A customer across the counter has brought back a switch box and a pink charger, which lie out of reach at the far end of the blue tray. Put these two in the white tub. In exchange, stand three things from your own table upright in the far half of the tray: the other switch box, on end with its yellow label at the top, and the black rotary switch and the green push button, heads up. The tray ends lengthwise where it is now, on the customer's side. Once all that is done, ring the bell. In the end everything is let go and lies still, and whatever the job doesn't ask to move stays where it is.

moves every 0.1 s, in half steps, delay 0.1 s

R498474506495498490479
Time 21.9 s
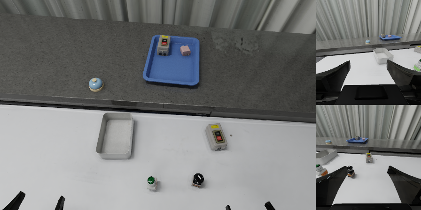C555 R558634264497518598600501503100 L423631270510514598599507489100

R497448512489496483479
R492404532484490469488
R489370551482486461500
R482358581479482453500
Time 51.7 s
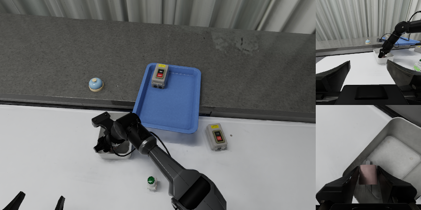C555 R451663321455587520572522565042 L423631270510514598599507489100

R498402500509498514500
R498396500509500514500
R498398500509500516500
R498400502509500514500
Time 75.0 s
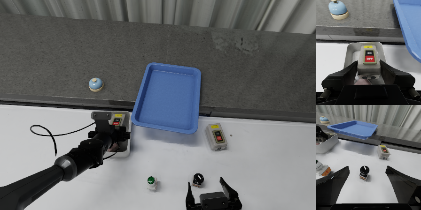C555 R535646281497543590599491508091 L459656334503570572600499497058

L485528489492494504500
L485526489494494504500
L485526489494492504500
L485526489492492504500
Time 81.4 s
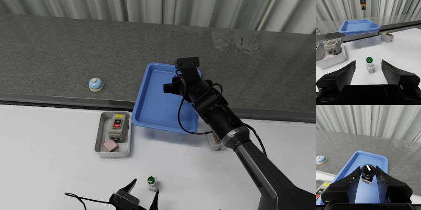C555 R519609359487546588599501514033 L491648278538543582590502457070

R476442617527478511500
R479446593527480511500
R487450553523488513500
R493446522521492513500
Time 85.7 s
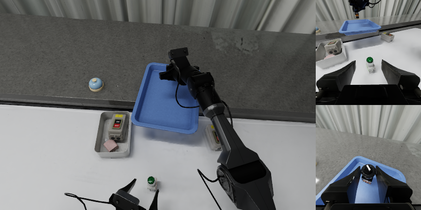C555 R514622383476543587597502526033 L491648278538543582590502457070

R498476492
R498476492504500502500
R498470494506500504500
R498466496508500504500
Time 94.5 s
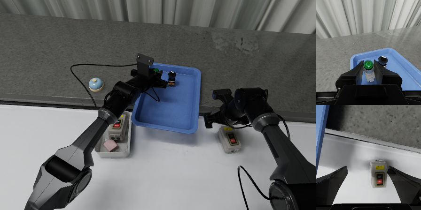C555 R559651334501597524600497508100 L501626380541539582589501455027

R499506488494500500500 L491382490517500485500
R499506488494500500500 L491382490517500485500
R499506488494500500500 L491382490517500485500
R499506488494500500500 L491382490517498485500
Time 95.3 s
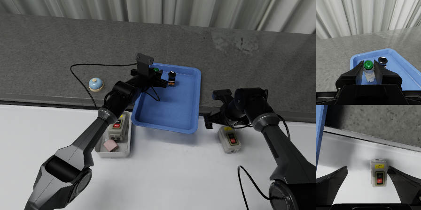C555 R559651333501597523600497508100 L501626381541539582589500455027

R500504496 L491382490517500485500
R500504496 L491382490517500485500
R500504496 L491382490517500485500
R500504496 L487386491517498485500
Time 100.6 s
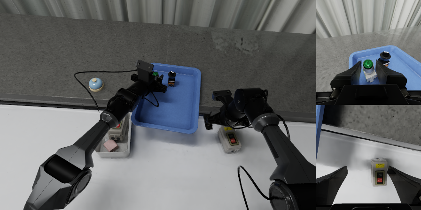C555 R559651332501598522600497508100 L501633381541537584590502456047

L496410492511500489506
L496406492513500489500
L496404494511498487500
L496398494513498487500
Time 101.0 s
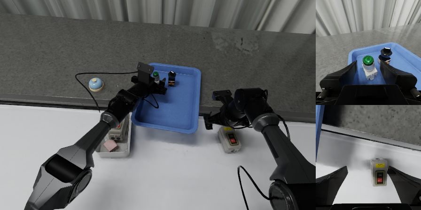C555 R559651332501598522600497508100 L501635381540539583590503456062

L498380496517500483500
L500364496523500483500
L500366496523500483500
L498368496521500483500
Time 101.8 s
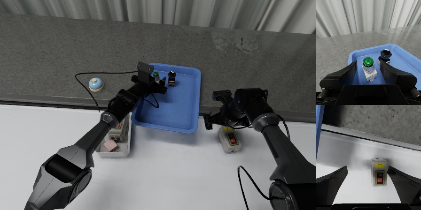C555 R559651332501598522600497508100 L501634381541537584590502455062

L496378494517500485500
L498380494517500485500
L498380492517500487500
L496382494517498485500
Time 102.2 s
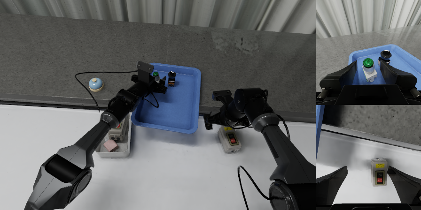C555 R559651332501598522600497508100 L501633381541536584589503455062

L496384494515498485500
L496384492515500485500
L498384492515500485500
L498386492515500487500
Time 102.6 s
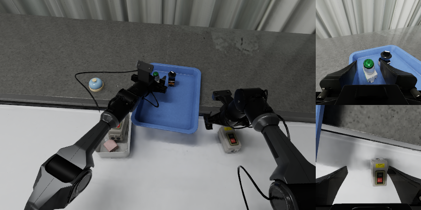C555 R559651332501598522600497508100 L501633382540536584590503456062

L496386492515500485500
L496386492515500485500
L496386492515500485500
L496388492515498485500
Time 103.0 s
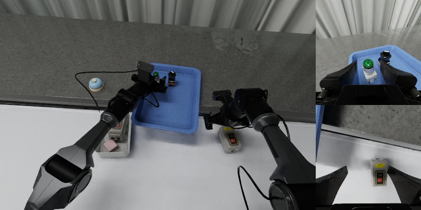C555 R559651332501598522600497508100 L501633381541536584589503455062

L496386492515498485500
L496388492515498485500
L496388492515500487500
L498388492515500487500
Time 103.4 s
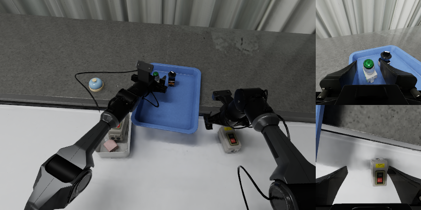C555 R559651332501598522600497508100 L501633382541535584590502456062

L498388492515500487500
L496388492515500485500
L496386492515500485500
R514492501 L496388492515500485500
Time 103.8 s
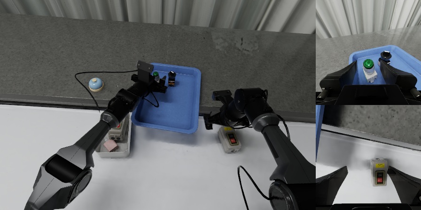C555 R559651332501598522600497508100 L501633382541535584590503456062

R526482501498498500500 L496388492515500485500
R550480503500496500500 L496386492515498485500
R564480507502494500500 L496386492515498487500
R550504505 L496386492515500485500
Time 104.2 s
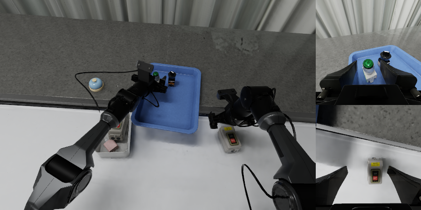C555 R563649332501598521600497509100 L501633381541536584590502456062

R530524504498496500500 L496388492515500487500
R508526506 L498386492515500487500
R500518506 L496386492515500485500
R498510506 L496388492515500485500
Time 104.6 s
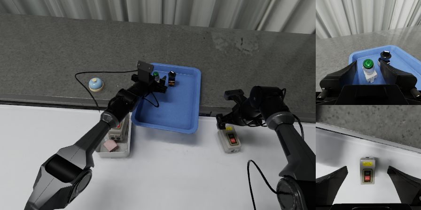C555 R570651332501598520599497511100 L501633382541535584589503455062

R498504506 L496388492515498485500
R498504506 L496388492515498485500
R498504506 L496388492515498485500
R500504506 L496388492515500487500
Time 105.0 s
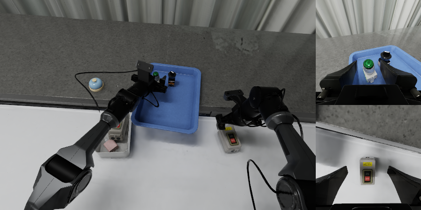C555 R570651332500598520599497512100 L501633382541535584590502456062

R500504506 L498388492515500487500
R500504504 L498388492515500487500
R500502504 L496388492515500485500
L496388492515500485500
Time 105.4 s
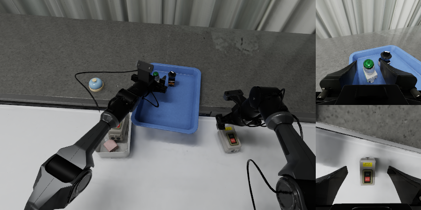C555 R570651332500598520599497512100 L501633382541535584590503456062

L496388492515500487500
L496388492515500487500
L496388492515500485500
L496388492515500485500
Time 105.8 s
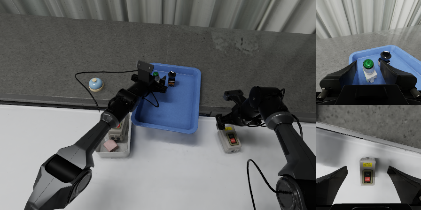C555 R570652332500598520599497512100 L501633382541535584589503455062

L496388492515498485500
L496388492515498485500
L496388492515498485500
L496388492515500487500
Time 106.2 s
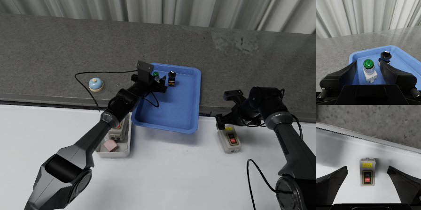C555 R570652333500598520599497512100 L501633382541535584590502456062

L498388492515500487500
L498388492515500487500
L498388492515500485500
L498388492515500485500
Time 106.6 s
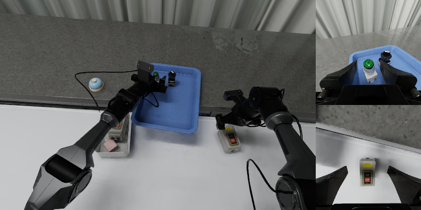C555 R570652333500598520599497512100 L501633382540535584590503456062

L498388492515500485500
L496388492515500485500
R500512498494502500495 L496388492515500485509
R500524498490502501495 L496388492515500487509
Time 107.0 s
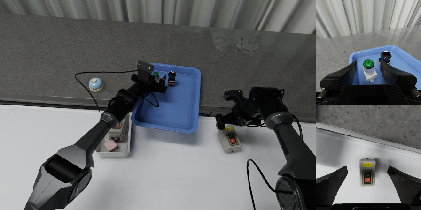C555 R570652333500598520599497512100 L501633382541535584590503456062

R498544496482502501494 L491376484515500487506
R498556492476502499494 L487366477515500487500
R497552490480502499494 L480348461513498485500
R497542488486502499494 L473332451515498485500
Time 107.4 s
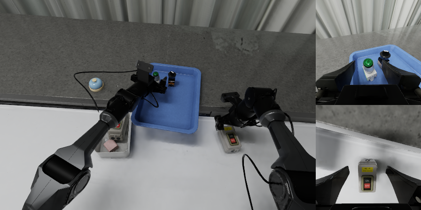C555 R570659334500599514599499511091 L500632380541537584589503455072

R497528488490500499494 L443322445511494487500
R497520490490500499494 L413324443508490492500
R495514488490500499494 L366354463496480496500
R495508490494500498494 L331388485486472501500
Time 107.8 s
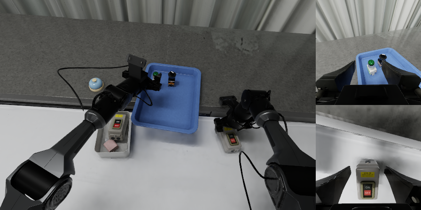C555 R570664334499600509599500511082 L492619373538538584591503458072

R497500490496500498494 L312418498480466501500
R497498490496500498494 L308434498476464503500
R497500488496500498494 L314430496476464501500
R497500488496500498494 L317422494478466501500
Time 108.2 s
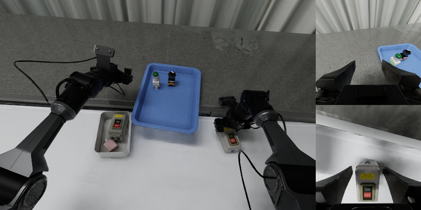C555 R570665334499600509599500511074 L462617375519554582597504475072

R495500490496500498494 L339430495482470499500
R497500488494500498494 L362456497484472499500
R497500488494500498494 L414480499490482497500
R497500490496500498494 L454490500498490494500
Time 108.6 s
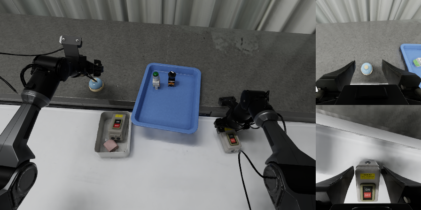C555 R570665333499600509599500511065 L436615377503566575600505492072

R498500492496500498494 L484472497504496494500
R498500492496500498494 L496454494508498494500
R497500490496500498494 L499440490510498493500
R497500490496500498494 L499432490512498493500
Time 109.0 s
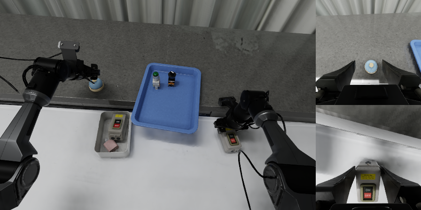C555 R570665333499600509599500511058 L433622378501569572600505494072

R498480494500500498494 L499430490512498493500
R498462496504500498495 L499430490512498493500
R498446500512500497507 L501430488512498493500
R498430504520500497500 L499432488512498493500
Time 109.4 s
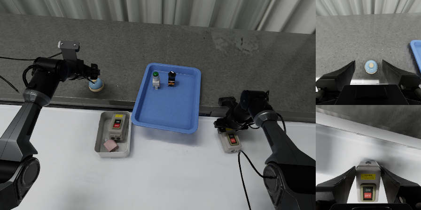C555 R570665333499600509599500511057 L433621378501569572600505495072

R498396508530500496500 L499434488512500493500
R499374510536500494500 L499434488512500493500
R489346517544498496500 L499434488512500493500
R479328523548498495500 L499432488512498493500
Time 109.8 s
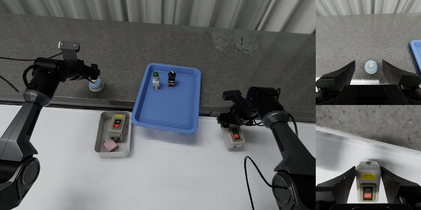C555 R570652335500598522599497511057 L433622378501569572600505495072

R456318540554496497500 L499430488512498493500
R439312557562494499500 L499430488512498493500
R412322577574492504500 L499430488512500493500
R399332592585492509500 L499430488512500493500
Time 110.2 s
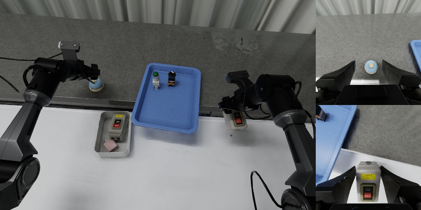C555 R564628341500589546599494512057 L433622378501569572600505495072

R397362596593492515500 L499430488512500493500
R401384591599492517500 L499430488512498493500
R408400581601492521500 L499430488512498493500
R416402573603490522500 L499430488512498493500
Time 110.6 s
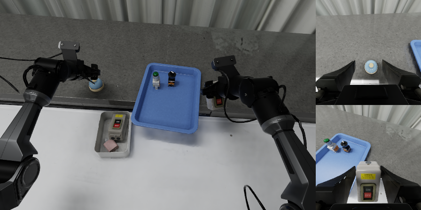C555 R547617355492564576599495515057 L433622378501569572600505494072

R435400554589492519500 L499430488512498493500
R452394539573494518500 L499430488512500493500
R469400524555498515500 L499436488510500495500
R481410515543500512500 L499442490510500495500
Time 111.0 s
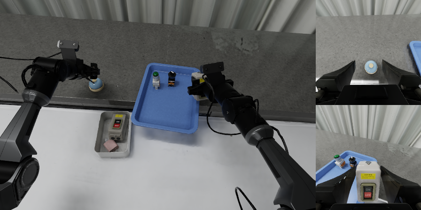C555 R538614362485537592598497518057 L433621378501568573600504495072

R485418511536500508500 L499444490510500495500
R486420509534500506500 L499444490508500496500
R486420509534500508500 L499444490508500496500
R486418509534502508500 L499446490508500496500
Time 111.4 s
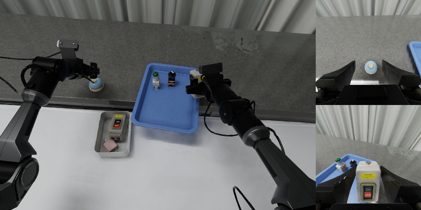C555 R537614363484532594598497518057 L433620378501568573600504495072

R471412516551498515500 L497452488508500496500
R457406524567496520500 L497454488508500496500
R447414527578494526500 L497454490508500498500
R441422523581492524500 L499450490508500498500
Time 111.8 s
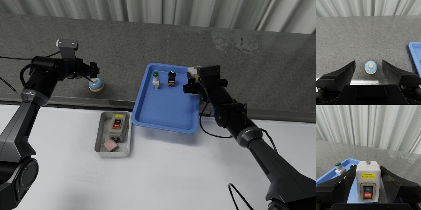C555 R534614367483518597599499517057 L433620378501568573600504495072

R455438512567492520500 L500450492508500498500
R470448500553494515500 L500448492508500496500
R481434491541496512500 L499450490508500496500
R489414489537496510500 L499454490508500496500
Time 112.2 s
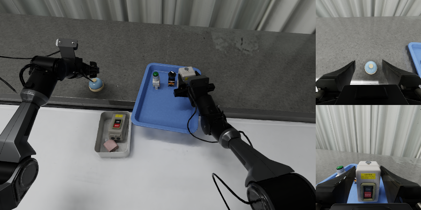C555 R528620371481500598598502519057 L433619378501568574600504495072

R491400488534496508500 L499456490506500498500
R491396486535496510500 L499456490508500498500
R491398486534496508500 L499454490508500498500
R491398486534496508500 L499456490508500496500
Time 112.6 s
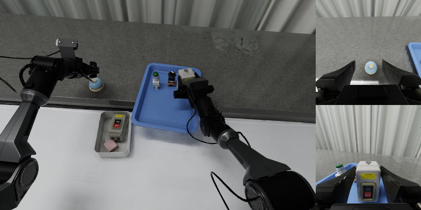C555 R528622371481499598598502519057 L433619378501568573600504495072

R491398488532496508500 L499452490508500496500
R491400488532498508500 L499452490508500496500
R491400488532498508500 L499450490508500498500
R491400488532498508500 L499450490508500498500
R491400488532496508500 L499450490508500498500
R491400488532496508500 L499450490508500496500
R491400488532498508500 L499450490508500496500
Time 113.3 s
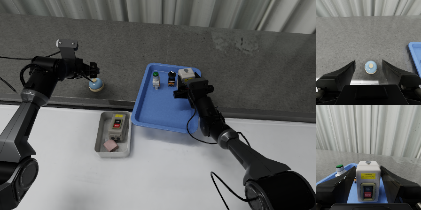C555 R528621371480498598598502520057 L433619378501568573600504495072

R491400488532498508500 L500456492508500498500
R491400488532498508500 L500464494506500498500
R491400488532496508500 L500466494
R491400488532496508500 L500466494
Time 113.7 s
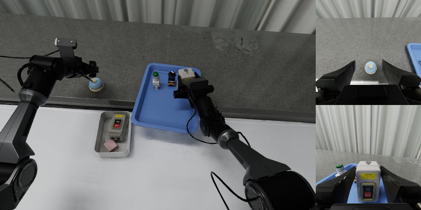C555 R528621371480498598598502520057 L433617378501567574600504495072

R491400488532496508500 L500466494
R491400488532498508500 L500468494
R491400488532498508500 L500468492
R491400488532498508500 L500470492
R491400488532496508500 L500470492
R491400488532496508500 L498470492
R491400488532498508500 L498470492
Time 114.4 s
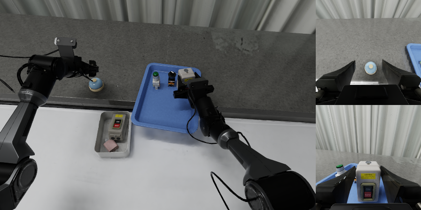C555 R528621371480498598598502520057 L433617378501567575600503495072

R491400488532498508500 L498476494
R491400488532498508500 L500482494
R491400488532496508500 L500484496
R491400488532496508500 L500484496
R489406487533496510500 L500484496
R485410485533494512500 L500484496
R483414485531492512500 L500482496
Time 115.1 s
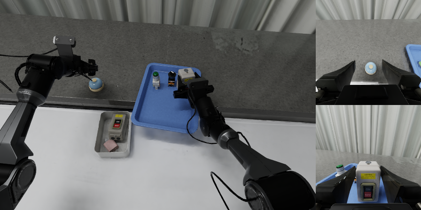C555 R528621371480498598598502520057 L433615378502566575600503495072

R483418487531492510500 L500484496
R483420487531494510500 L500484496
R487420487533496510500 L500484496
R487420487532496508500 L498484496
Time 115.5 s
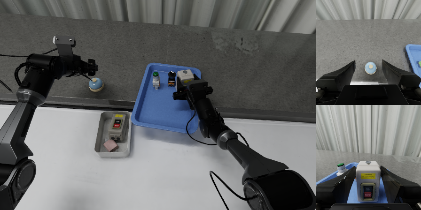C555 R527623370479498598598503521057 L433615377502566575600503495072

R487420489532496508500 L498486496
R487418489531496510500 L500488498
R487418491530496508500 L500488498
R487424491528496508500 L500488498
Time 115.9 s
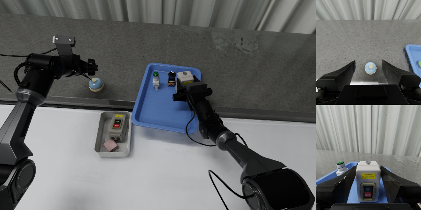C555 R527625370479497598598503521057 L433615377502566575600503495072

R487430491527496509500 L500486498
R489434491524496507500 L500488498
R490440493522496507500 L500488498
R490446495520496507500 L500488498
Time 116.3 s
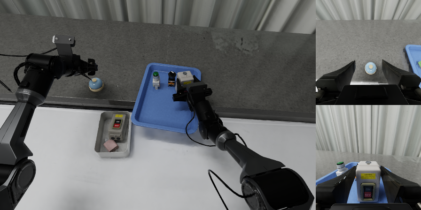C555 R527625370479496598598503521057 L433615377502566575600503495072

R490446495518496507500 L500488498
R490450495516496505500 L500488498
R490458497514496505500 L500488498
R492462498514496503500 L500488498
R492464498512496503500 L500490498
R492468498512496503500 L500490498
R492474500510498503500 L500490498
R494480500508498504500 L500490498
R500500500500500500500 L500490498
L498490498
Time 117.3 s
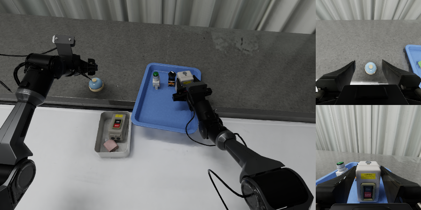C555 R527625371479496598598503521057 L433615377502566575600503495072

L498490498
R500494498 L500490498
R500492496 L500490498
R500492496 L500490498
R498492494 L500490498
R500456494514500503529 L500490498502500500495
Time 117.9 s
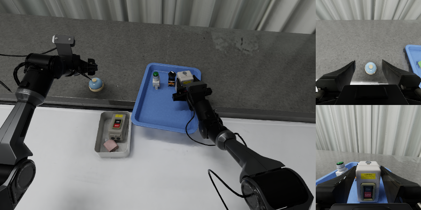C555 R527625371479497598598503521057 L433615377502566575600503495072

R500420492526500505529 L500490498502500500495
R501410480528500506518 L500494498502500500494
R504406470526500507500 L500496498500500500494
R505402454524498507500 L500498500500500500494
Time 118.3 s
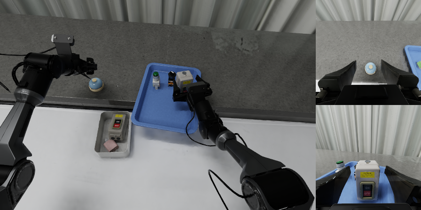C555 R527625370479497598598502521085 L433613377502565576600503495065

R507402446522498507500 L500502500500500500494
R504402420516502505500 L500500500500500500494
R499402400510506503500 L500502500500500500494
R478432389496514500500 L500502500500500500494
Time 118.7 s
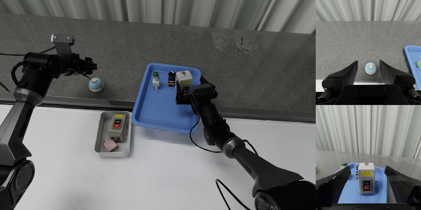C555 R529619361481497598598502519085 L433613377502565576600503495057

R456468390482520499500 L500502500500500500494
R444500393476526497500 L500502500500500500494
R446518397474528495500 L500502500500500500494
R450528387478534495500 L498502500500500500494
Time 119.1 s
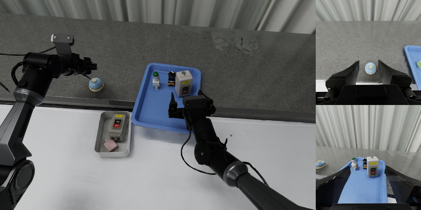C555 R522617343491512599600503509085 L433613377502565576600503495048

R449532377482538493500 L500502500500500500494
R455542376494538492500 L500500502500500500494
R457552380502534492500 L500500502500500500494
R472566421510522491500 L500498502500500500494
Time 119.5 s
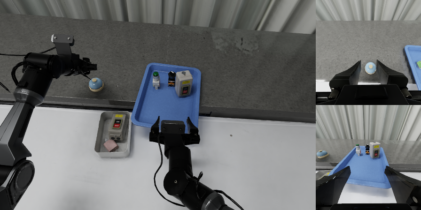C555 R512626323508525596600501491085 L433613377502566575600503495040

R486580463512512491500 L500500502500500500494
R496568494512504493500 L500500502500500500494
R494550506514498493500 L500502500500500500494
R490518509514494493500 L500502500500500500494
